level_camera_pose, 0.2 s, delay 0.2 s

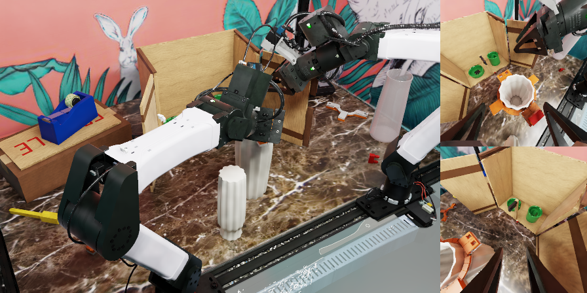R 122 560 952, -71 62 34, 43 0 90, 39. L 65 555 794, 20 53 82, 97 2 -25, 97. Camera 797, 0 62 78, 100 0 0
R531640488429562534543500590039 L516639449520553582597502475097

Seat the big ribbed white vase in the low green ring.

R531640488429562534543500590040 L520643457523550583596503472097
